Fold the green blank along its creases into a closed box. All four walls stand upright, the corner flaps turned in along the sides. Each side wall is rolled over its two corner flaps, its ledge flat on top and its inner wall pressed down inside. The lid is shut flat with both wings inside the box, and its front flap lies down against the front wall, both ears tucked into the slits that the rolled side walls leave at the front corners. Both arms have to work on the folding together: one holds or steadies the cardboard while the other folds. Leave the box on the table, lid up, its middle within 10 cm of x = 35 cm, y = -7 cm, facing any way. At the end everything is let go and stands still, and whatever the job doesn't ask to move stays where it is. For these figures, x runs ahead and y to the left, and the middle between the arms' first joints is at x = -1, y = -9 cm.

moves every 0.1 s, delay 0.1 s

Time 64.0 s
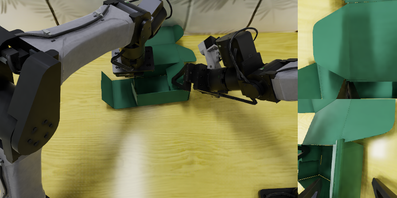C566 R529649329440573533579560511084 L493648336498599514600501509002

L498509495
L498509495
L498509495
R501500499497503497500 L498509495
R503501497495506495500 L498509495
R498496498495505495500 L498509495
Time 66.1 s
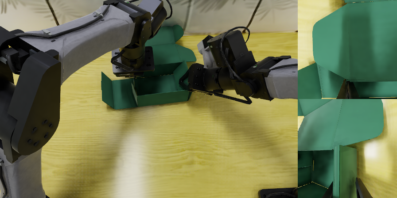C566 R530651331451579537586551507030 L493648336498599514600501509002

R494498497499497499500 L498509495
R494498497499497498500 L498509495
R494498497499497498500 L498509495
R495498498499497499500 L498509495
R498500498 L498509495
R499500498 L498509495
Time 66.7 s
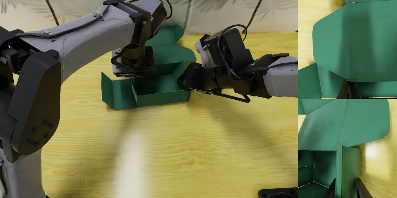C566 R528651331451579536586550508030 L493648336498599514600501509002

L498509495
L498509495
L498509495
L498509495
L498509495
R508505499501502492500 L498509495
R517510499501503483500 L498509495
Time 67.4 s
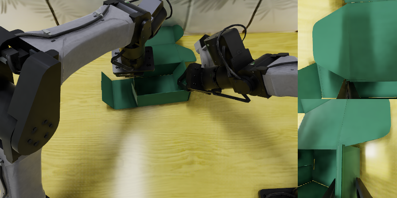C566 R528651331451580535587549509030 L493648336498599514600501509002

R518509500502503477500 L498509495
R519508502503503474500 L498509495
R517506502504503474500 L498509495
R516504502504503475500 L498509495
R516503502504503476500 L498509495
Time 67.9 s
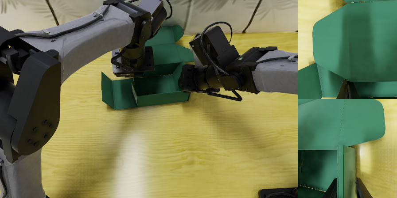C566 R529651331470588538595528511030 L493648336498599514600501509002

R516502503504503476500 L498509495
R515502503504502477495 L498509495
R515503502504502478495 L498509495
R512503502503502482500 L498509495
R510503502502502486500 L498509495
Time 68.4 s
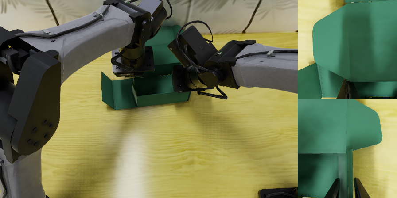C566 R529651332489590542599506513026 L493648336498599514600501509002

R506502502502502493490 L498509495
R503501502501501497490 L498509495
R503501501501501498489 L498509495
R502501501501501499493 L498509495
L498509495
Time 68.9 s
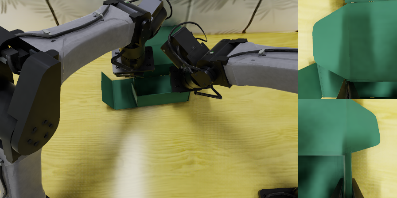C566 R529651333496590543599499512011 L493648336498599514600501509002

L498509495
L498509495
L498509495
L498509495
L498509495
L498509495
L498509495
L498509495
L498509495
L498509495
L498509495
L498509495
L498509495
L498509495
L498509495
L498509495
L498509495
L498509495
L498509495
L498509495
L498509495
L498509495
L498509495
R497498506505501502500 L498509495
R495495512510502504500 L498509495
R495496511512502504500 L498509495
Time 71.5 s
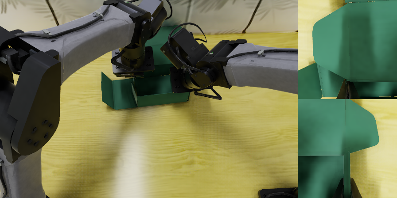C566 R530652333497590544599498512009 L493648336497599514600501509002

R495494510513502505500 L498509495
R496494506510501504500 L499509495
R498495500506500503500 L499509495
R499496496502499503500 L499509495
R500498494499499502500 L499509495
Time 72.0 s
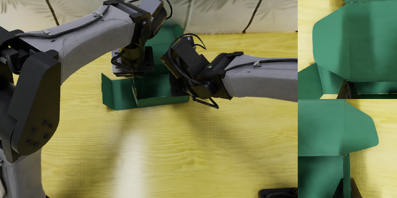C566 R529653334497585553599497511009 L493648336497599514600501509002

R500498494 L499509495
R500498493497499501500 L499509495
R500498493497499501500 L499509495
R500497494497499501500 L499509495
R500498493497499501500 L499509495
R500498493497499501500 L499509495
R501497494 L499509495
R501498494 L499509495
R501498494 L499509495
R501498494 L499509495
R501498494 L499509495
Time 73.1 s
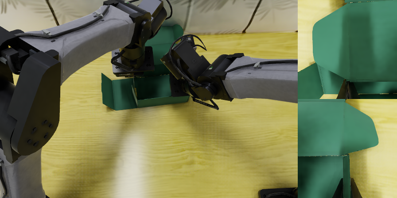C566 R529653334496585553599498511009 L493648336497599514600501509002

R501498496 L499509495
R502498498 L499509495
R502498499 L499509495
R502498500 L499509495
R502498500 L499509495
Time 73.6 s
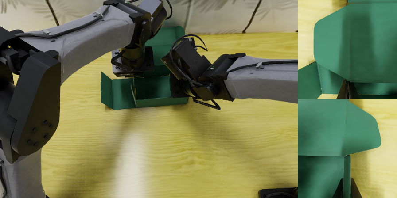C566 R529653332494586551599500511009 L493648336497599514600501509002

R502498501 L499509495
R502498501 L499509495
R502498501 L499509495
R502499501 L499509495
R501499501 L499509495
R501499501 L499509495
R501499501 L499509495
R501499501 L499509495
R501499501 L499509495
R504502496498500498508 L499509495
R506505491495500498508 L499509495
R510500484490502499514 L499509495
R512495478485504500510 L499509495
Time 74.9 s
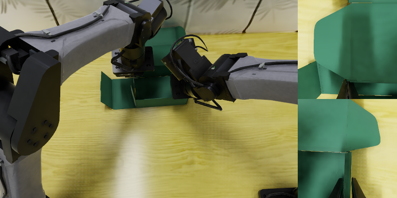C566 R530653330495587549599499513019 L493648336497599514600501509002

R505479479484502506505 L499509495
R496464485484501513500 L499509495
R490459502488497525500 L499509495
R488462517491494533500 L498509495
R501476522491494534500 L499509495
